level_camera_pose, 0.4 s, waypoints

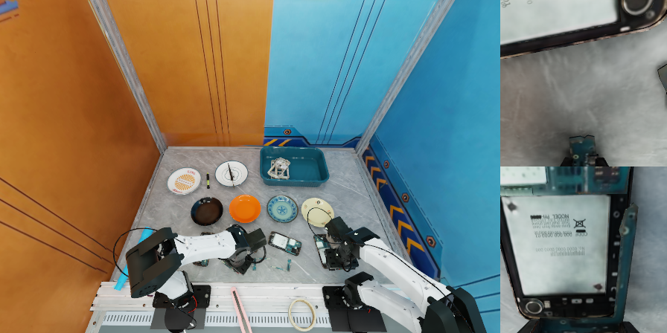R 328 847 227, 1 100 -2, 100 -1 5, 46. L -44 861 229, -2 100 -1, 81 1 -58, 14. Camera 874, 0 76 65, 100 0 0
R582712307501600498600499505046 L489715307498600499581501442014

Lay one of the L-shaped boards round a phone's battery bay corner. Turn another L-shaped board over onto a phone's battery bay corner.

R582712307501600499600499505040 L489715307498600499582501442008
